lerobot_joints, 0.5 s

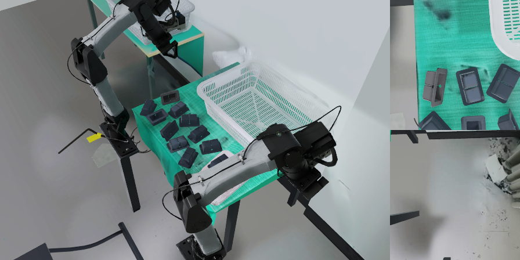R joints -13 77 98 -83 -6 -12, 277 -354 321, 48 1 -88, 1 -100 0, 92. L joints 12 78 98 -84 6 12, 278 351 313, 45 -1 -89, -2 -100 0, 92. Camera -263 -656 1124, 37 56 -74, 84 -55 0
{"right_j1.pos": -12.6, "right_j2.pos": 77.0, "right_j3.pos": 98.3, "right_j4.pos": -83.5, "right_j5.pos": -6.3, "right_j6.pos": -12.0, "right_grip.pos": 100, "left_j1.pos": 11.8, "left_j2.pos": 77.8, "left_j3.pos": 97.6, "left_j4.pos": -83.6, "left_j5.pos": 5.5, "left_j6.pos": 11.7, "left_grip.pos": 100}

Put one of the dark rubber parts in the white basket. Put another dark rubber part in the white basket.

{"right_j1.pos": -0.5, "right_j2.pos": 74.4, "right_j3.pos": 95.1, "right_j4.pos": -83.5, "right_j5.pos": -0.6, "right_j6.pos": -1.3, "right_grip.pos": 86, "left_j1.pos": 2.7, "left_j2.pos": 70.8, "left_j3.pos": 87.9, "left_j4.pos": -82.9, "left_j5.pos": 1.3, "left_j6.pos": 3.1, "left_grip.pos": 85}
